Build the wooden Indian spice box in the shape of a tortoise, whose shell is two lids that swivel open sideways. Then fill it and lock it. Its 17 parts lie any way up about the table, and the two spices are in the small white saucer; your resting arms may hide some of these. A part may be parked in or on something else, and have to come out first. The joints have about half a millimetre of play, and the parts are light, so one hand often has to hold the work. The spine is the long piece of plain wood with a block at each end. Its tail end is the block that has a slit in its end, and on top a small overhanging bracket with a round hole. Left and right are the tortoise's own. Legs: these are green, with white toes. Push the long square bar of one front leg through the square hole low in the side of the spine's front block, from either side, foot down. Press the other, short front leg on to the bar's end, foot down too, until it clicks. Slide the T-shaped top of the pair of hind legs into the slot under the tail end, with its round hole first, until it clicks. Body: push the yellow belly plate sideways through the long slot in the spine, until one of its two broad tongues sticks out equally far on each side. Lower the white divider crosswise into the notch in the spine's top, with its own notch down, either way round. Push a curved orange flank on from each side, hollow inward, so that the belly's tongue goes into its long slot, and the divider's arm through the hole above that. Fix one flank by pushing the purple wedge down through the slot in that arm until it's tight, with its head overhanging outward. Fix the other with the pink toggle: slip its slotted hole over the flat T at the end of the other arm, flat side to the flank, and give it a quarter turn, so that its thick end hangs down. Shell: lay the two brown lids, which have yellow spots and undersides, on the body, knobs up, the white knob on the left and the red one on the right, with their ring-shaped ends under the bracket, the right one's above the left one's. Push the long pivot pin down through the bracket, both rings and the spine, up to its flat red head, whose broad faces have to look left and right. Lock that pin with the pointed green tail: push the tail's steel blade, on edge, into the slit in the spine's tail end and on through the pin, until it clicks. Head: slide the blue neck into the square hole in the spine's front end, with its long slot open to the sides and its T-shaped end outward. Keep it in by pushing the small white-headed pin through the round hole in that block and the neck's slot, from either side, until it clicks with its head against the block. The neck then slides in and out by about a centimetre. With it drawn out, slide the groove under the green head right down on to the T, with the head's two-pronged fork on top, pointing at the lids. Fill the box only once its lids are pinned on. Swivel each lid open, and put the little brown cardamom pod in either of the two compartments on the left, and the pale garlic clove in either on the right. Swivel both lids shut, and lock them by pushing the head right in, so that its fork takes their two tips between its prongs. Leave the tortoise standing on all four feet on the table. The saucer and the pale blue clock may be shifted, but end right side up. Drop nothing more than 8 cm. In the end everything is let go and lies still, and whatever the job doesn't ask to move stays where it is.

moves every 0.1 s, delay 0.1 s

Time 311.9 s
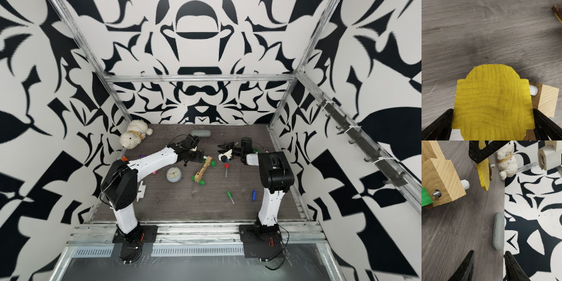C551 R513677379413528540490410542034 L479679364523588542596487474086

L527499517495516493490
L527499516495517492490
L525500512495517492490
L525497514496516492490
L522499513497515492490
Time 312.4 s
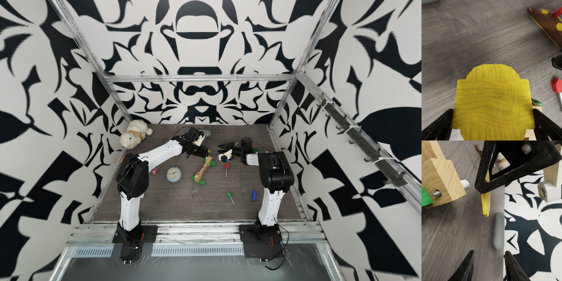C551 R513677379413528540490410542034 L487680372536587534589479460086

L519500509497514493490
L519499509498514493490
L517499508498512493490
L514498504498510494490
L512498503498508494490
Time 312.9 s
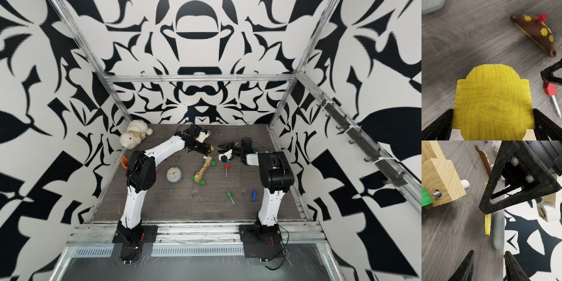C551 R513677379413528540490410542034 L492681378547585525581471448086

L512497503499508494490
L512497505499508494490
L512498506499508494490
L511498506499508494490
L509498503499506496490
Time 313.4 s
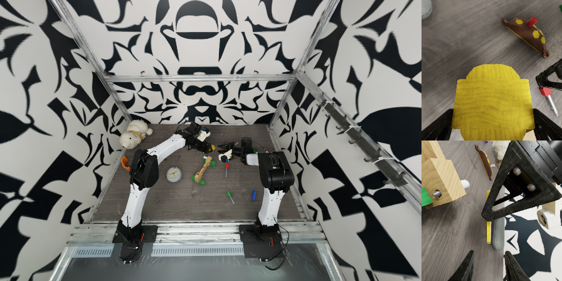C551 R513677379413528540490410542034 L494682380552582522575467443086

L508498500499505497490
L507497498499503497490
L507497499499503497490
L507497499499502497490
L506497499500502498490
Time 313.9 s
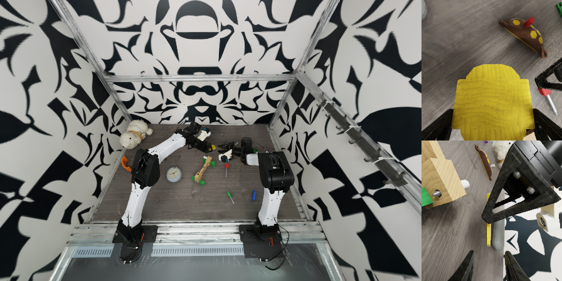C551 R513677379413528540490410542034 L495682380554582520574466442086

L505498500
L504498500
L503499500
L502500499
L501501498
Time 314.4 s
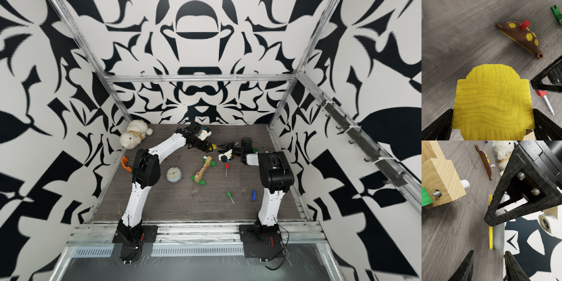C551 R513677379413528540490410542034 L496681381555581519572465441086

L501501499
hold
R496501502501499499500
R492502505
R488503507
R487503507
R492501505
R494500506
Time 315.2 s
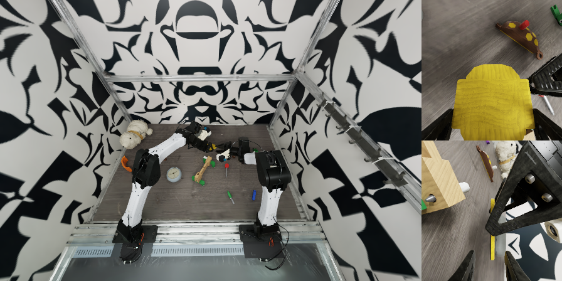C551 R509680380412530538488410543034 L496681381555581519572465441086

R495499507
R493499508
R492499507
R492498507
R493498508
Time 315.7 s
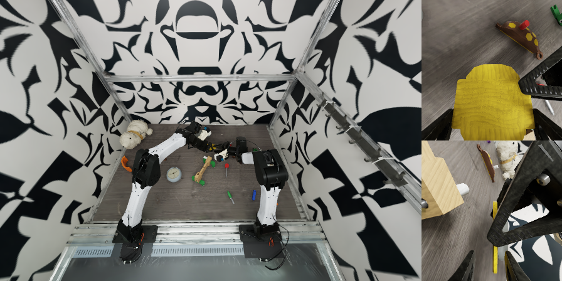C551 R506681381412530538488411543034 L496681381555581519572465441086

R495497507
R497497505
R499496504
R500496504
R500496503
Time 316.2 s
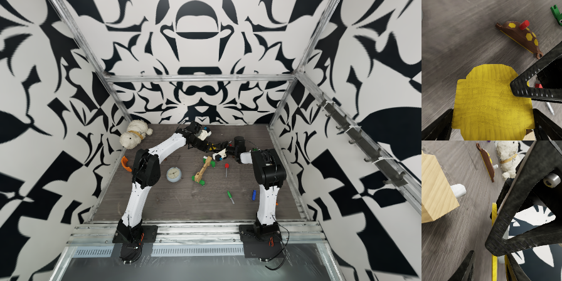C551 R505681382413530538488411543034 L496681381555581519572465441086

R500496503
R500497503
R500497502
R500498501
R500499500500500500466
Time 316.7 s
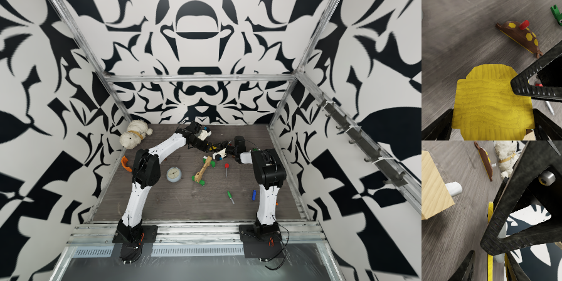C551 R505680383413529539489410541034 L496681381555581519572465441086

R500500500500500500466
R500500500500500500487
hold
hold
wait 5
L499501500499500500514
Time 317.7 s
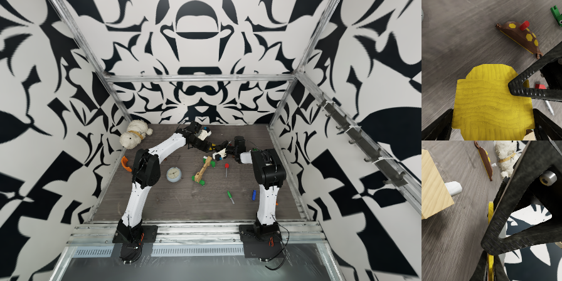C551 R505680383413529539489410541004 L496681381555581519572465441086

L499501500499500500506
L500500499500501500506
L501500499
hold
hold
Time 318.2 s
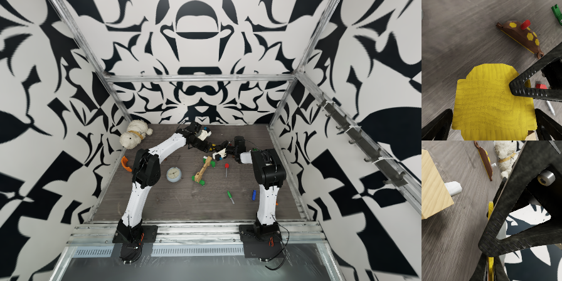C551 R505680383413529539489410542005 L496681381555581519572465441091

L493489497
L487479494
L482470492
L478458492
L481456496502499498500
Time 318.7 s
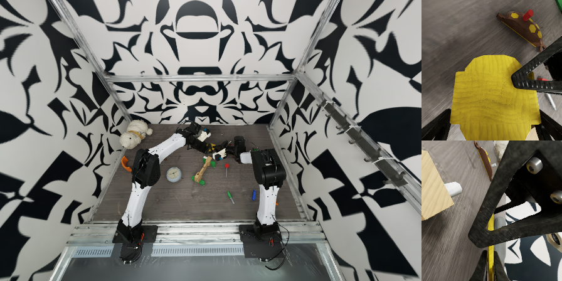C551 R504680383413529539489410542005 L493682378554583515572464441091

L486460499504499497500
R512494502 L491465488502498500500
R523487503 L495466475501499503500
R530481502500499499496 L496468462500497507461
R533474500 L500469455501496509461
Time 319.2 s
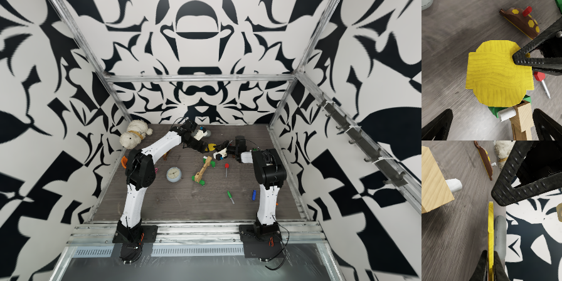C551 R509680384413530540489411544005 L488676373550586515575466443074

R530468496502498499496 L502474452501495510479
R517472493502497500496 L500479468501495507500
R514476492502496500496 L493483471501494508500
R514480491501496500496 L489485469502493509500
R517478491501497500496 L486486461502492511500
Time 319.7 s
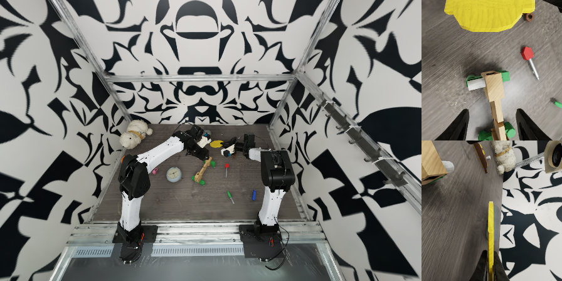C551 R518674385414530541489410543005 L491674358539591513578474443053

R514478492502498500496 L491481470503494507500
R507481493502497500496 L492479471505494507500
R500486493502497500496 L487482473505493508500
R499489494502497501496 L483486472505493509500
R499490494502497501496 L484484475505493508500
